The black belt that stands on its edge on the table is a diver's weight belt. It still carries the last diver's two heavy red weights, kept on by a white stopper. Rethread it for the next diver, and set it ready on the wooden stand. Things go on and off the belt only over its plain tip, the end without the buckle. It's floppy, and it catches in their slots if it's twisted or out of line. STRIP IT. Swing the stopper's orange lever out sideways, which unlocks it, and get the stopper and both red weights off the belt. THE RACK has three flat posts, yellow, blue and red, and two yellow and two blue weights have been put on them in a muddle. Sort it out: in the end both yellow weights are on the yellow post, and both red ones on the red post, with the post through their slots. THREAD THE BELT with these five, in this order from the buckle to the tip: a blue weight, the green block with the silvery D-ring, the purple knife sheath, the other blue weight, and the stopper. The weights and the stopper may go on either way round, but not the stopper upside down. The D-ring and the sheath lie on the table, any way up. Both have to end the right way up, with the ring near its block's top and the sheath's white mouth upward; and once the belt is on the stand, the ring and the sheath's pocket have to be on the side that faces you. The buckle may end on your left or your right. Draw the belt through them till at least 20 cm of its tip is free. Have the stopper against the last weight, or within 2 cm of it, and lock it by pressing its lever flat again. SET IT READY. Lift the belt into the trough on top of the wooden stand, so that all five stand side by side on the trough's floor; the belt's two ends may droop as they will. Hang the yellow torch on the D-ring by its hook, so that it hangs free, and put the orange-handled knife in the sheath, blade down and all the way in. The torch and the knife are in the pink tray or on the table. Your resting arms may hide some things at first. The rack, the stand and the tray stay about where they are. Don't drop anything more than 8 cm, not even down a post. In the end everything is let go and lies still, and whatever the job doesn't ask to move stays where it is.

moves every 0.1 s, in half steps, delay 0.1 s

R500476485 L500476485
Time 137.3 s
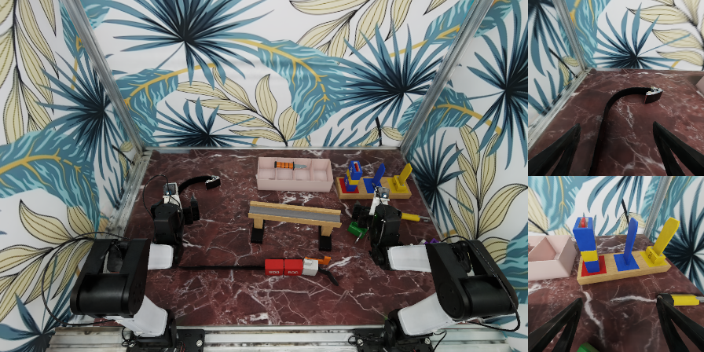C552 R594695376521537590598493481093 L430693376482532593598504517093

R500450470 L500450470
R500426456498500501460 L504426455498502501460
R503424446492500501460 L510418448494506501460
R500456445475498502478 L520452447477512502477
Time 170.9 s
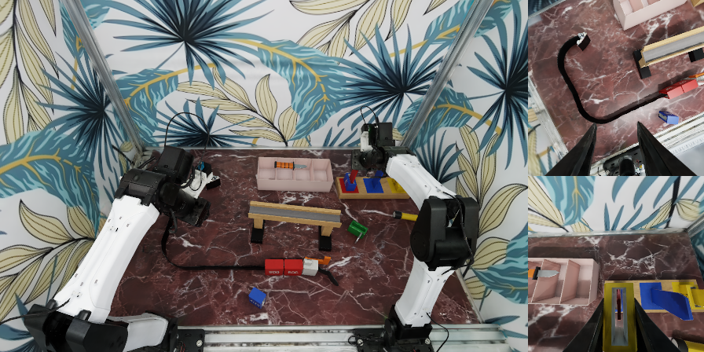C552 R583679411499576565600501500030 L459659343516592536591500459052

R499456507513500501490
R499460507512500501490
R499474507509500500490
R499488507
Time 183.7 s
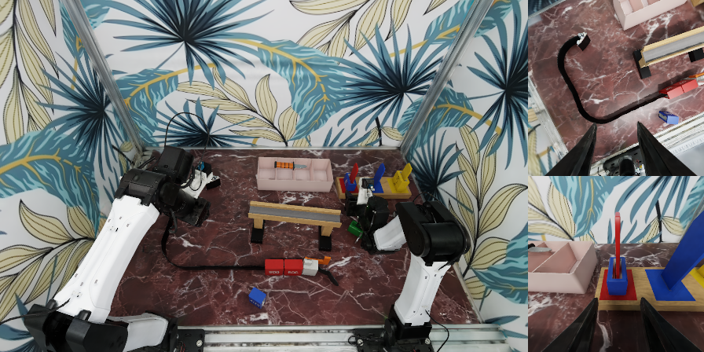C552 R584703395497528596600501503052 L459659343516592536591500459052

R501494502
R501494502
R499494503
R498494501
R498494501
R499494503
R499494503
R498496501
hold
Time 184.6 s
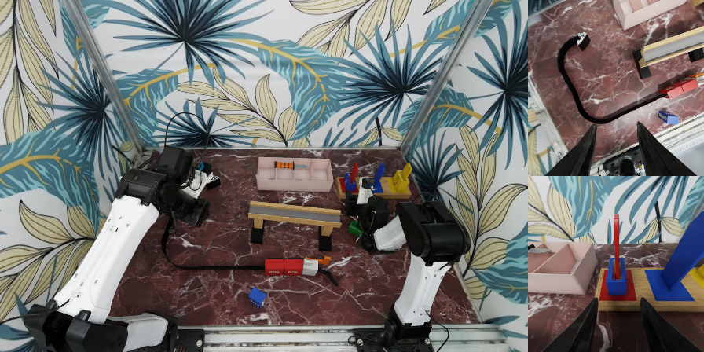C552 R584703395497528596600501503052 L459659343516592536591500459052

hold
hold
R496504526502502499500
R493510549504502500500
R494518566
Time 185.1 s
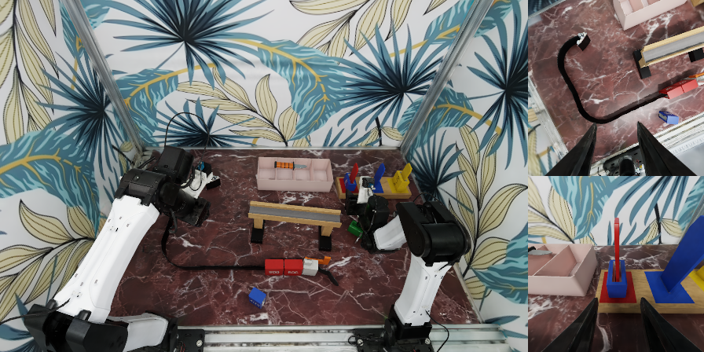C552 R584701397497526597600501503052 L459659343516592536591500459052

R497540563
R500542535493502499500
R502538514491502500500
R502538499489502500500
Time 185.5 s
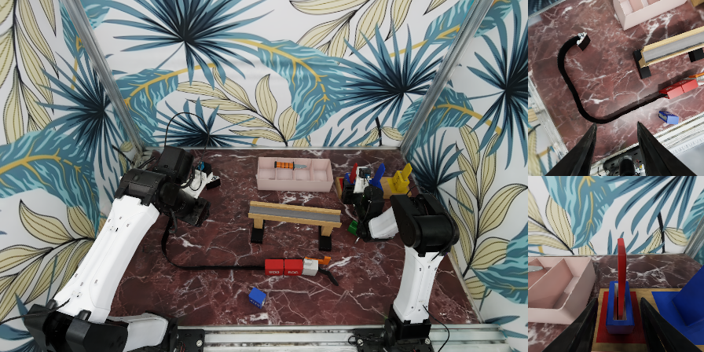C552 R583700407497521598600501503052 L459659343516592536591500459052

R503538497489502500500
R503538497489502500500
R503536497491502500500
R503534497491502500460
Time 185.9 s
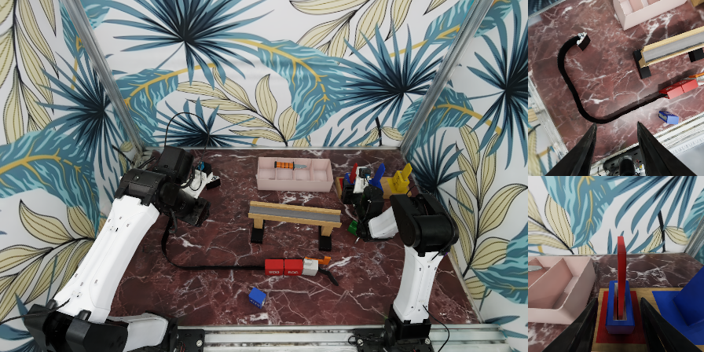C552 R583702407497523597600502502052 L459659343516592536591500459052

R502524499493502499460
R500508500497502499466
R501506502497500499472
R500506500497500499472
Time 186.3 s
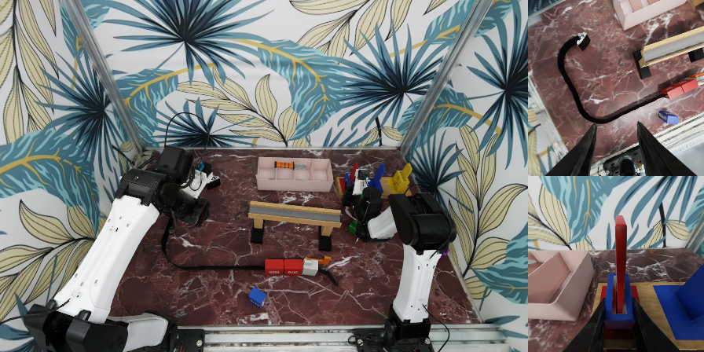C552 R583704407498525597600501502030 L459659343516592536591500459052

R500506500497500499472
R500482504506500499490
R500456509515500500490
R499432513522500501490
R501406517529500500490
R501382517529500500490
R500360515529500500490
R499338513529500500490
R500340515534500503490
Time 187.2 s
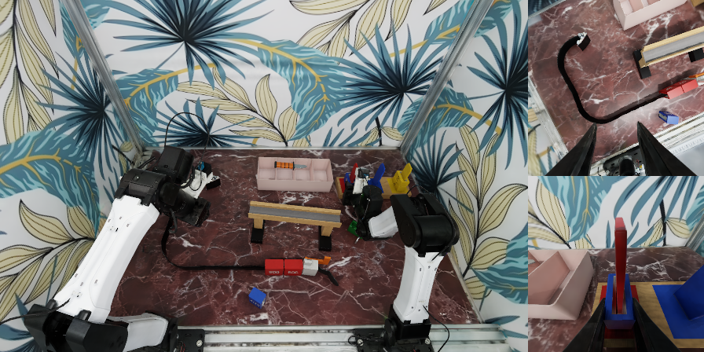C552 R583703406498529596600501501030 L459659343516592536591500459052

R500350520538500503490
R498342521540500502490
R499356518538500503490
R497354519540500502490
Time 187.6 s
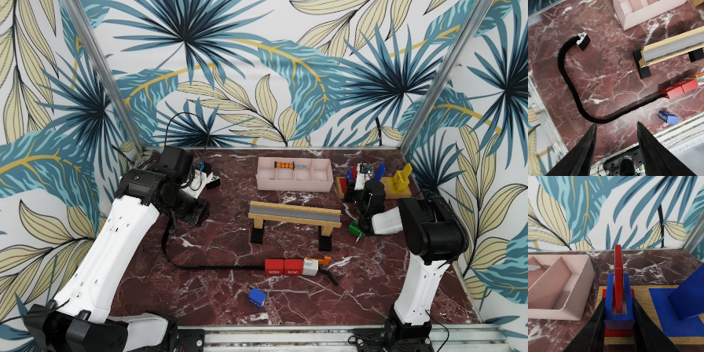C552 R584699406499532595600501501030 L459659343516592536591500459052

R498354521545498502490
R497336519545498502490
R495336519545498502490
R495338519545498502490
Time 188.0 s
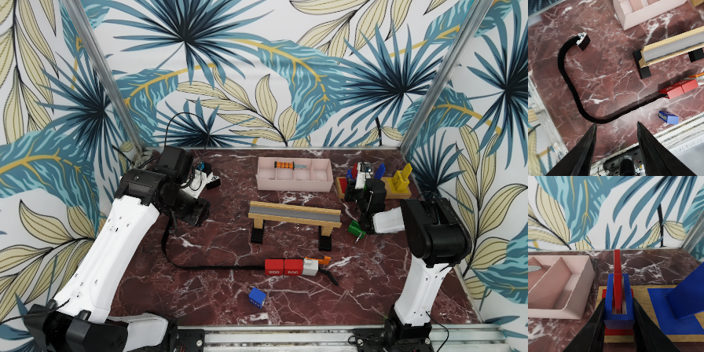C552 R584697406499533594600501501030 L459659343516592536591500459052

R495348519547498503490
R497336519545498502490
R496342517543498503490
R495340519545498502490
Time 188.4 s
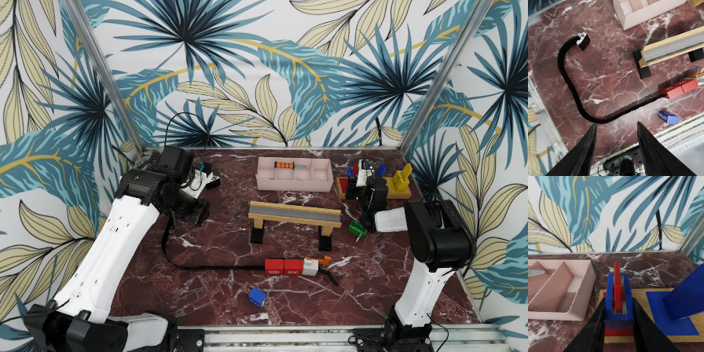C552 R584694406499533594600501501030 L459659343516592536591500459052

R495344519547498503490
R495356519545498502490
R496336517545498502490
R496334517545498502490
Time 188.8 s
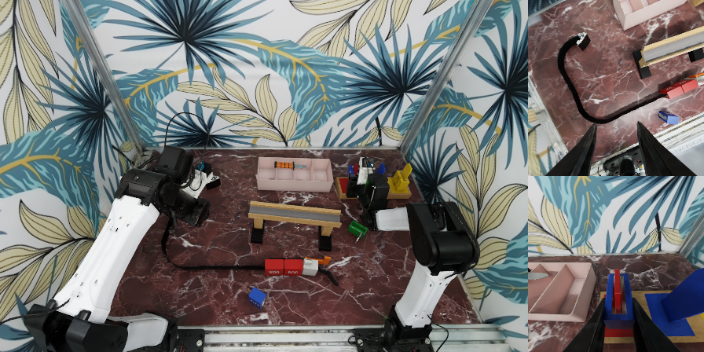C552 R584692406499533594600501501030 L459659343516592536591500459052

R496340517545498504490
R496340515543498503490
R496344511538498501490
R496350511536498502490
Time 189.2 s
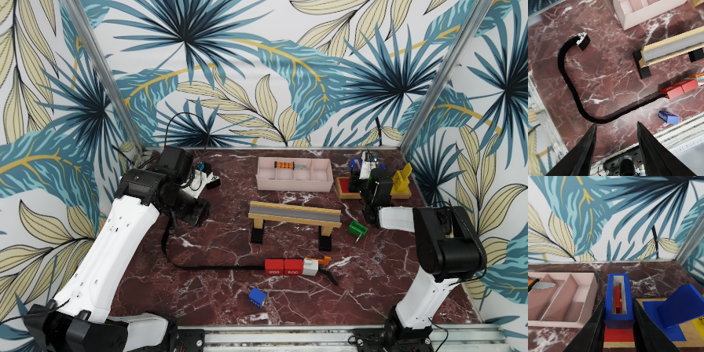C552 R584684407499529596600501501030 L459659343516592536591500459052

R496336511538498503490
R496354511538498503490
R495374509536498502490
R496390506534498503490
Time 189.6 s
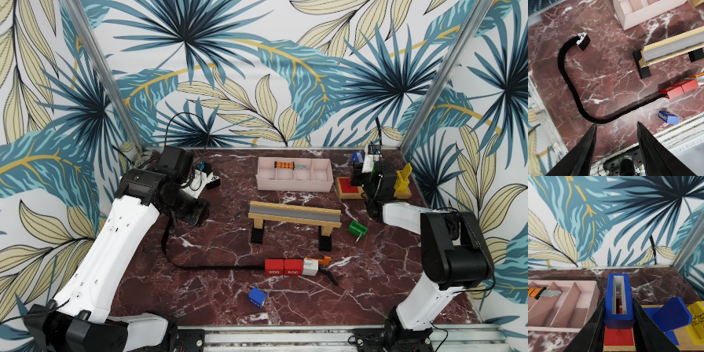C552 R584676408499527596600501501030 L459659343516592536591500459052

R497400503531498502490
R495396504533498501490
R496392506534498503490
R496396506534498503490
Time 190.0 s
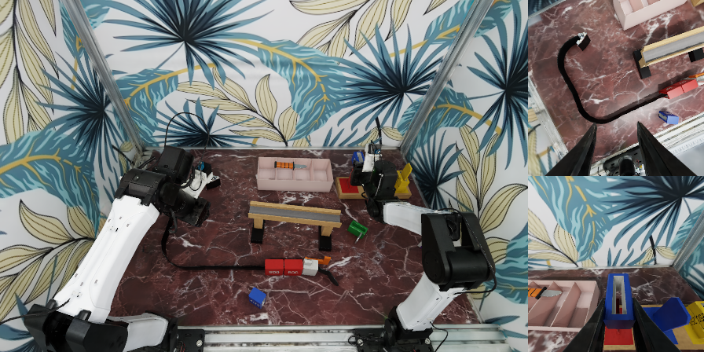C552 R584674407499526596600501500030 L459659343516592536591500459052

R497412508531498502490
R497438508524498500490
R498466505515498500490
R499484503509500500490
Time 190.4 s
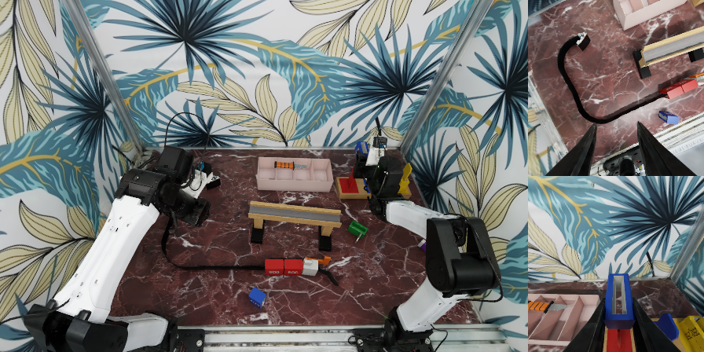C552 R584664408499515599600502501030 L459659343516592536591500459052

R499492503
hold
hold
R498508501
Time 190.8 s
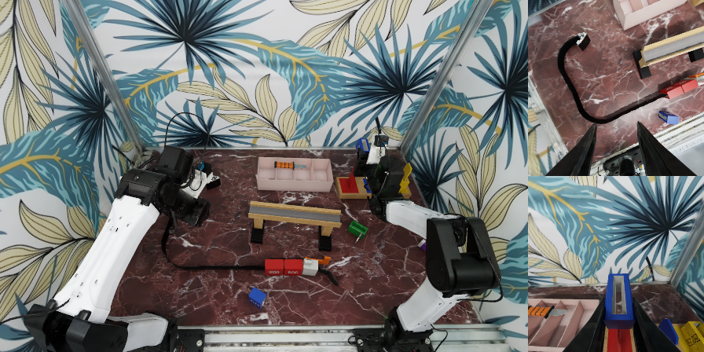C552 R584662409499512599600502501030 L459659343516592536591500459052

R500510500
R500510500
R500510500
R500510500
R500510500
R500510500
R487504480489496494490
R471498458480490489490
R458490435469486483490
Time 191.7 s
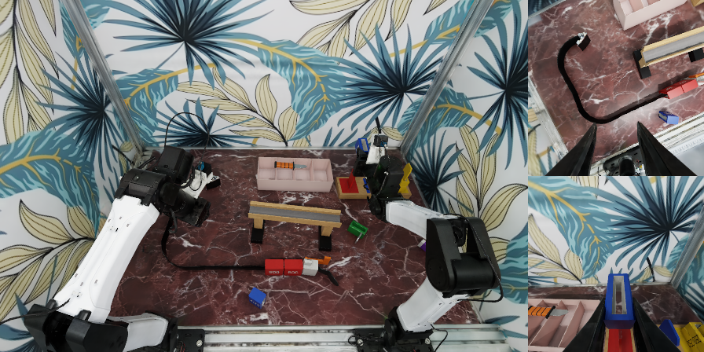C552 R582662408498515599600501502030 L459659343516592536591500459052

R452480421465484480490
R461490427468486481490
R464502428462486479490
R463512427455488478490
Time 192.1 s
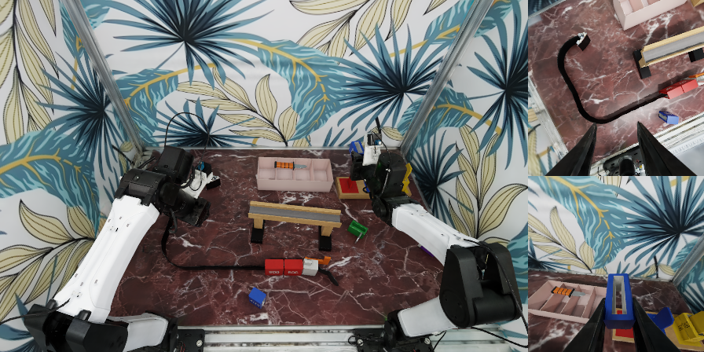C552 R574655398491523597599494511030 L459659343516592536591500459052

R468514431458488479490
R466504423460488478490
R469500420459488477490
R478504425462492478490
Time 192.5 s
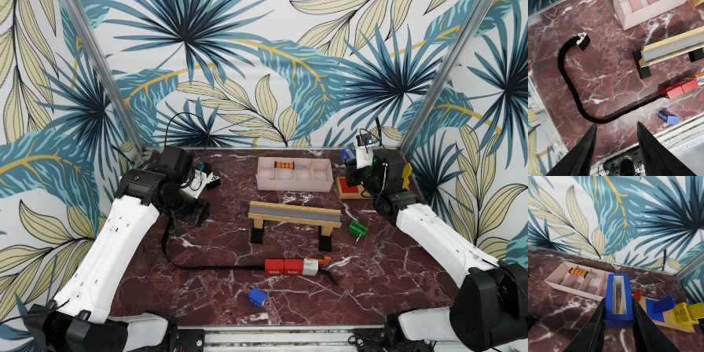C552 R566653388485541590597488522030 L459659343516592536591500459052

R473502420459490477490
R476506415458490475490
R482508419459492477490
R481508412458490475490
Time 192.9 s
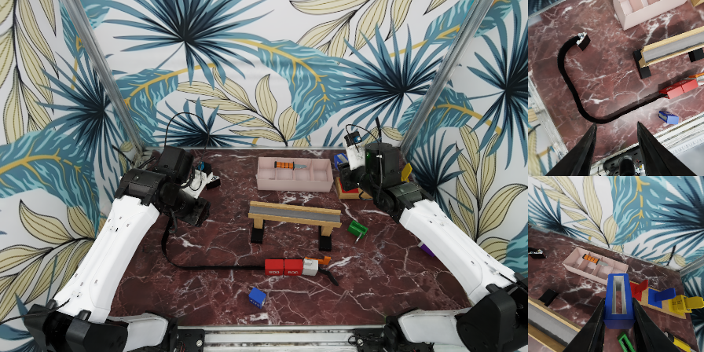C552 R557649379481554582593483532030 L459659343516592536591500459052

R483508407456492474490
R488510413460494474490
R487518412457492471490
R486536410451494467490
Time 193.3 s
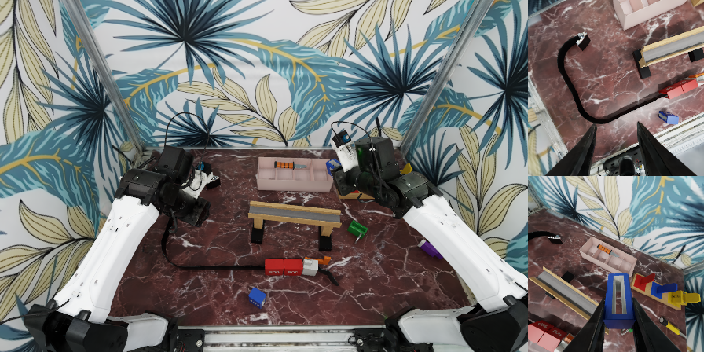C552 R550643368479563574589480542030 L459659343516592536591500459052

R494546417451496469490
R493560414451496467490
R497572409450496465490
R502572416452498466490
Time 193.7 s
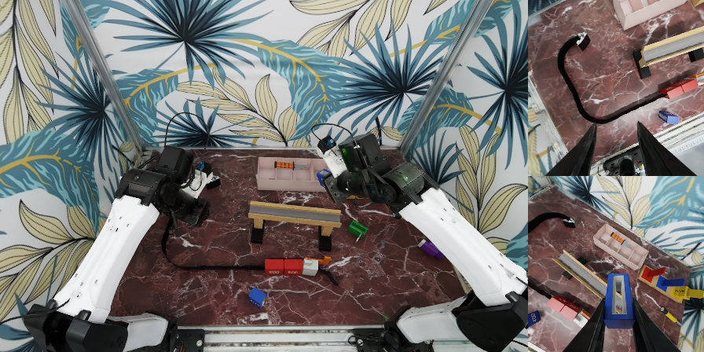C552 R543644358480576562583480552030 L459659343516592536591500459052

R499578413454496466490
R501582414456498465490
R501584414456496465490
R501584414456496465490
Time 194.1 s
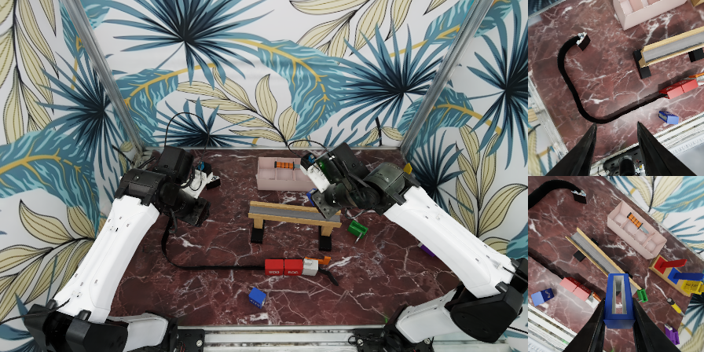C552 R535652348482586548577481562030 L459659343516592536591500459052

R503584413458496464490
R504582411457494462490
R505582408454494461490
R509584406454494459490
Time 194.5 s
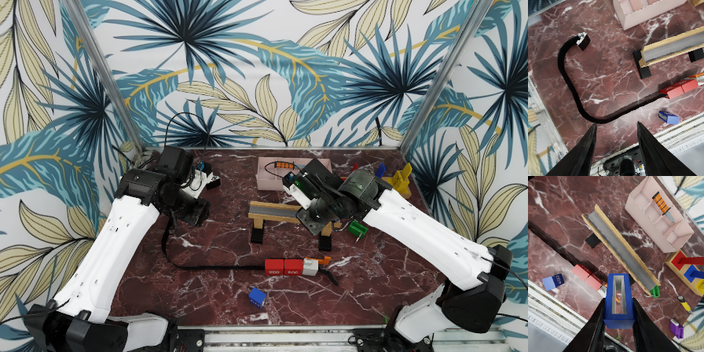C552 R529660340486591538571483568030 L459659343516592536591500459052

R514580407455494458490
R515576404455492458490
R516572403455492458490
R519572404456492456490
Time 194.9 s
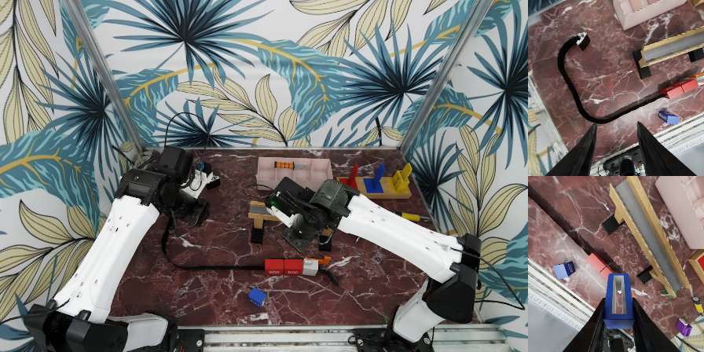C552 R520671329491597522564489576030 L459659343516592536591500459052

R521570403456492454490
R524568402455492452490
R529564402455492452490
R533564402456492449490
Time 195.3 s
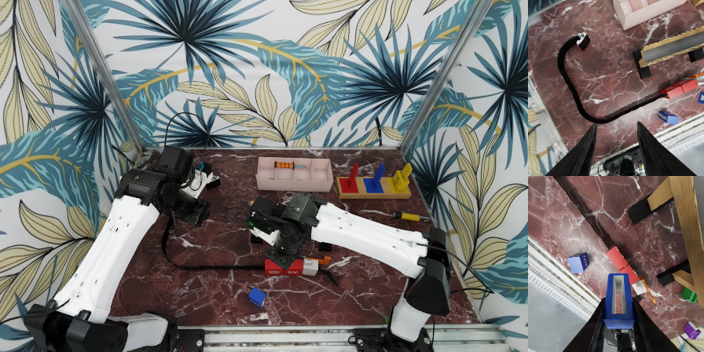C552 R513679320496599510558494582030 L459659343516592536591500459052

R538564402456490449490
R541562405458490449490
R554566424464494453490
R562564442472498456490
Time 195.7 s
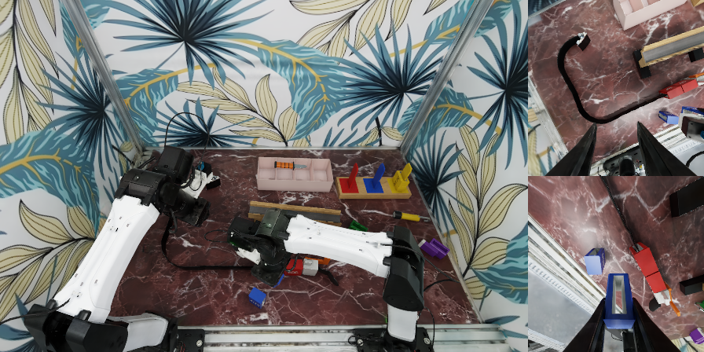C552 R506689311503600498551500586030 L459659343516592536591500459052

R573558457477502458490
R582554462479502457490
R586552462481502456490
R586546462481502456490
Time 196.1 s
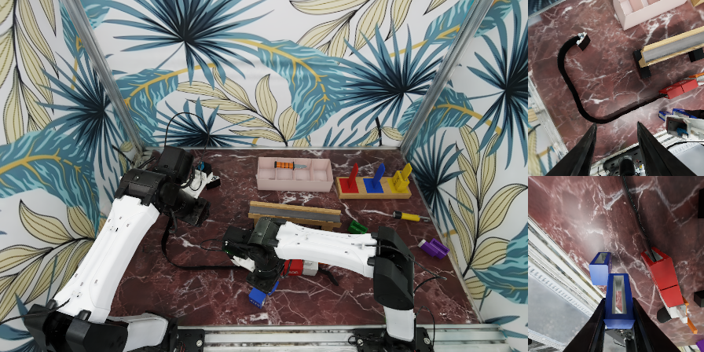C552 R504696309503600495550503587030 L459659343516592536591500459052

R587542464481502458490
R587538464481502456490
R590536462481502456490
R590536462481502456490
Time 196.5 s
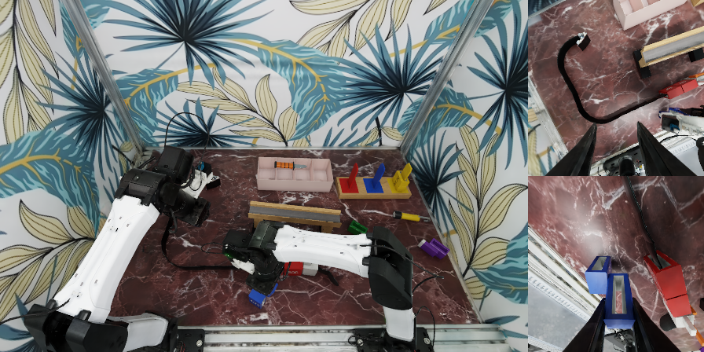C552 R503700309503600495550503587030 L459659343516592536591500459052

R592538462481502456490
R592534462481502456490
R590528462481502456490
R592522462481502456490
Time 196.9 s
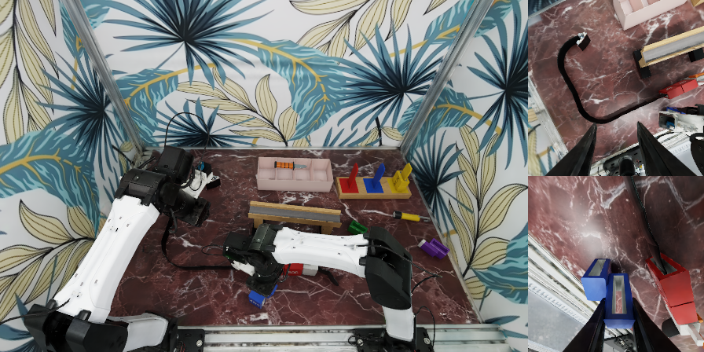C552 R503702309502600495550503587030 L459659343516592536591500459052

R592518462480502454490
R594518461480502454490
R592518462480502454490
R592514462481502456490
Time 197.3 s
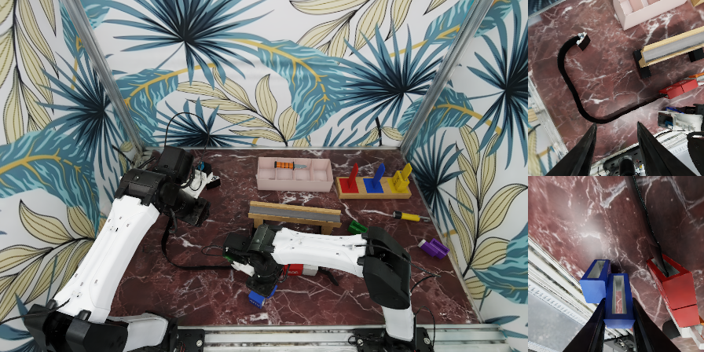C552 R504704309504600494550503587030 L459659343516592536591500459052

R587508464481502458490
R587508464481502458490
R588508466482500460490
R586508467484500459490
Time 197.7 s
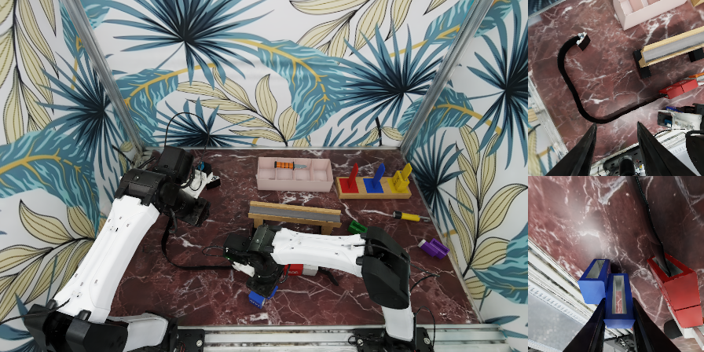C552 R504704309504600494551504586030 L459659343516592536591500459052

R586508467484498459490
R584506467485498461490
R584506467485498461490
R584506467485498461490
R584506467485498461490
R584506467485498461490
R584506467485498461490
R584506467485498461490
R584506467485498461490
R584506467485498461490
R500500500500500500490
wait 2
R507500497
R505500498
R505500498
R505500498
R505500498
R505500498
R505500498
R523498497
R537494495
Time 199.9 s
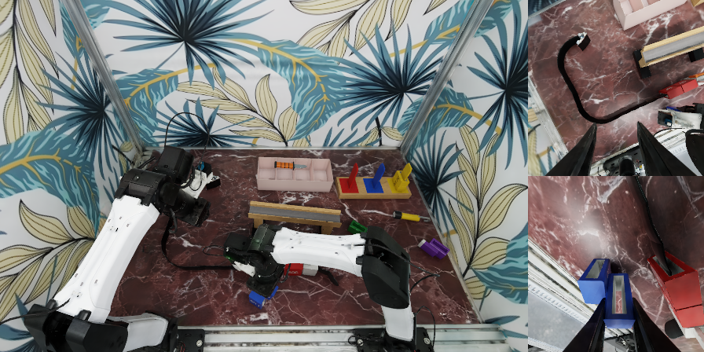C552 R504704309503600493551504586030 L459659343516592536591500459052

R535494495
R545498489496498486490
R552500484494498476490
R554502483496496476490
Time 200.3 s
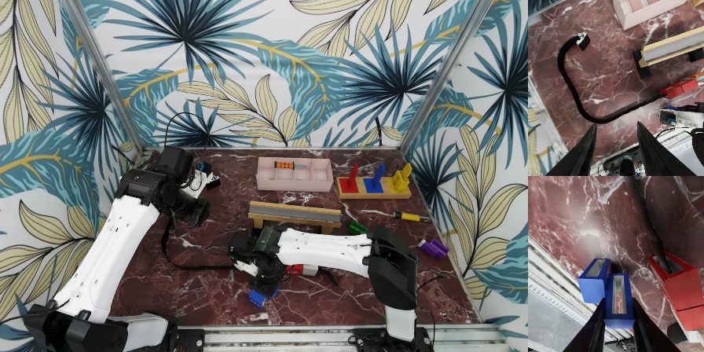C552 R505704308500600493552506585030 L459659343516592536591500459052

R558504479493496470490
R564508476492496466490
R569510472490494463490
R569510472490494463490
R572512470491494460490
R575516467490494458490
R577518466490494457490
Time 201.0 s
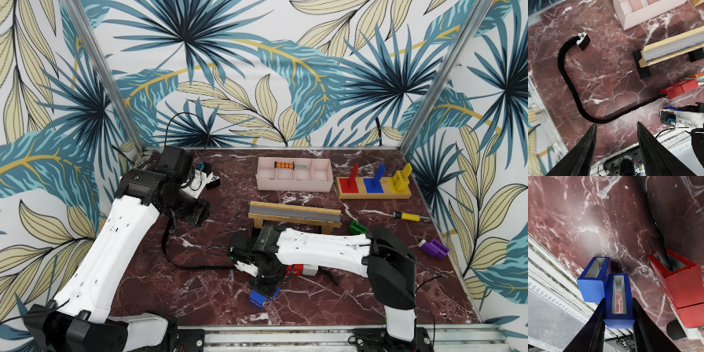C552 R506704308503600492552505585030 L459659343516592536591500459052

R573520468490494458490
R561520475493494464490
R539518489498496477490
R507498506504498494490
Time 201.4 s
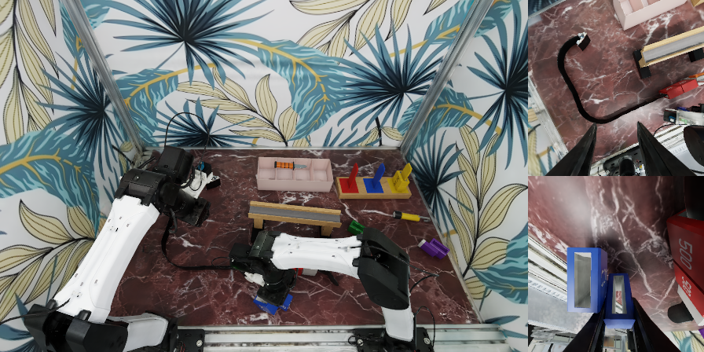C552 R516708302522596484551503586030 L459659343516592536591500459052

R488480516510500507490
R487476515510498507490
R489476514508498508490
R491476510505498507490
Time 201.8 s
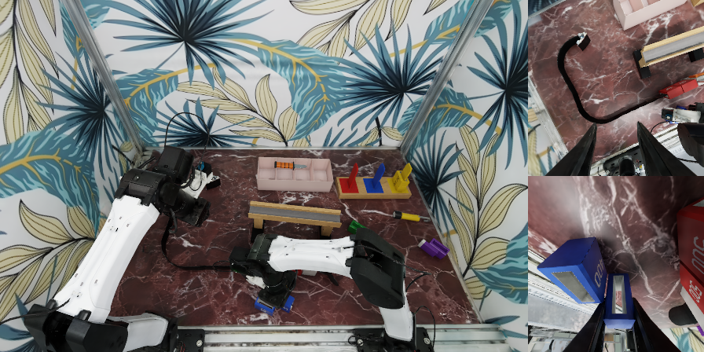C552 R516709302524596485550501586030 L459659343516592536591500459052

R494480507
R497482503
R501484502
R502488499
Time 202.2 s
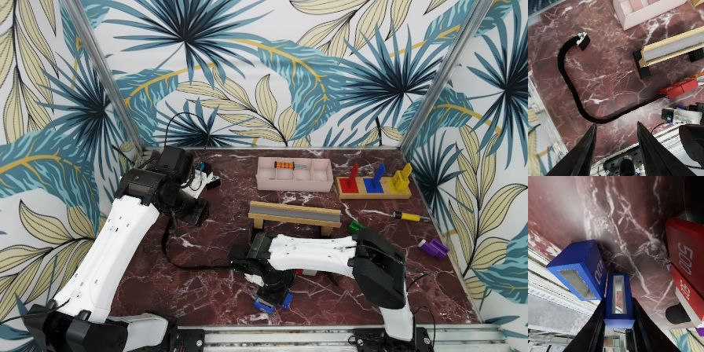C552 R515708303522597487550500587030 L459659343516592536591500459052

R504494498
R505500498
R507502497
R507502497
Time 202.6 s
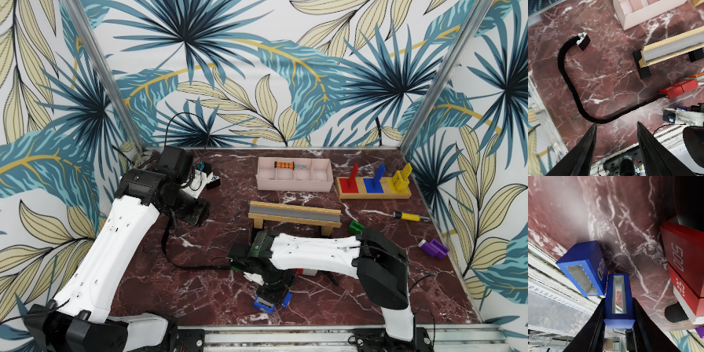C552 R514706303520597488550500587030 L459659343516592536591500459052

R507502497
R505502498
R505502498
R504502498
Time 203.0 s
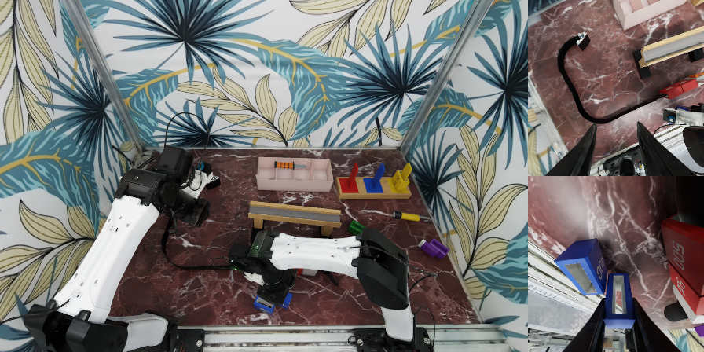C552 R515706303521597488550500587030 L459659343516592536591500459052

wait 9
R516504502
R531506506501502497490
R538508507
R534506513502504505490
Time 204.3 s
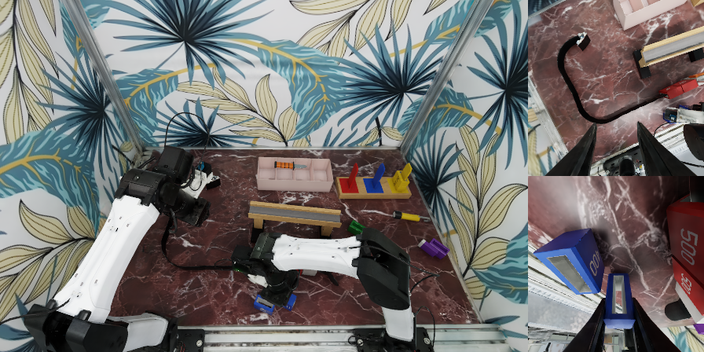C552 R519708302524596486550500587030 L459659343516592536591500459052

R515512515503502507490
R500520511504500509490
R487520510503498507490
R486518508503500507490
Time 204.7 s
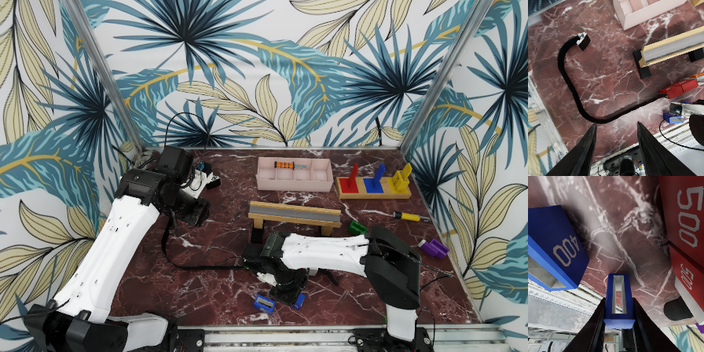C552 R524709303524596486551500586030 L459659343516592536591500459052

R485514506502500505490
R485512506502500505490
R485512506502500505524
R485512506502500505524
R485512506502500505521
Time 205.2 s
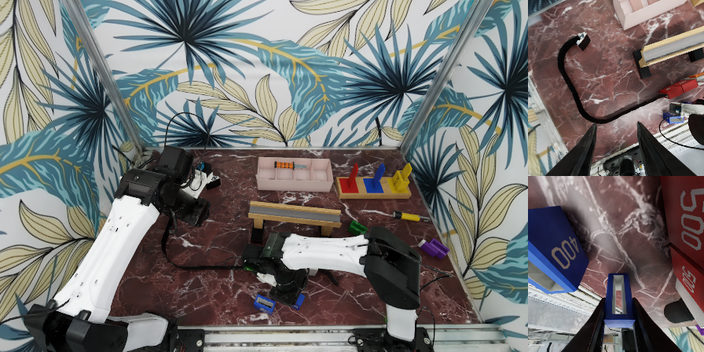C552 R523710304523596486551500586052 L459659343516592536591500459052

R487512506
R491510504
R496510502
R500508500
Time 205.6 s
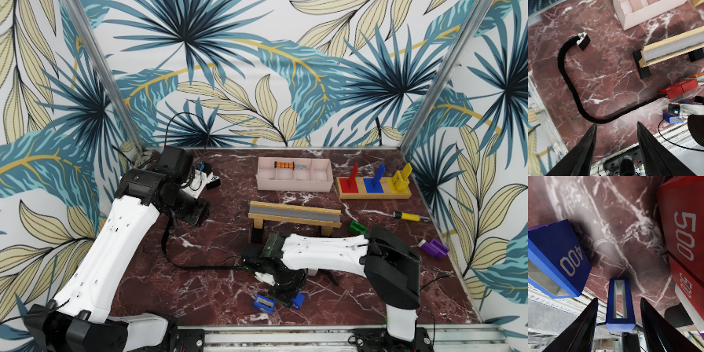C552 R521710304520597487551501586052 L459659343516592536591500459052

R504508500
R505506498
R505506498
R499484503
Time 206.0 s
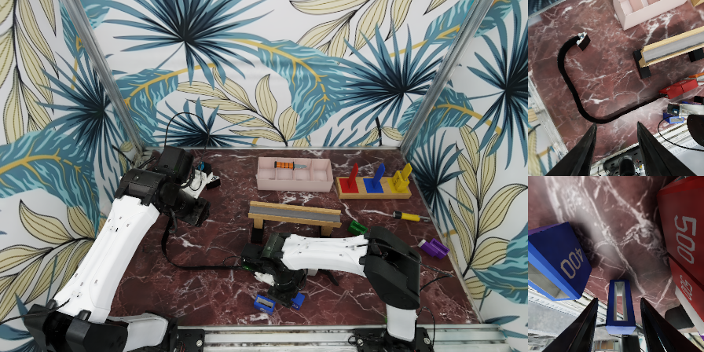C552 R521710304520597487551501586052 L459659343516592536591500459052

R493462505
R490444507
R486434508
R511436510504504500460
